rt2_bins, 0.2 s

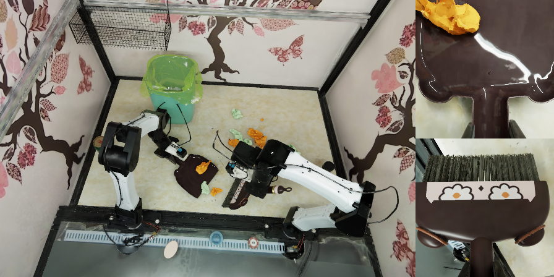R 90 -140 197, -5 -3 -100, 90 -43 -3, 21. L 263 170 40, -26 -45 -85, -84 55 -3, 29. Camera -177 28 983, 51 1 -86, 5 -100 2

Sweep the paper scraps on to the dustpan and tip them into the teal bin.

0 128 127 128 128 128 128 255 129 127 125 127 126 129 255
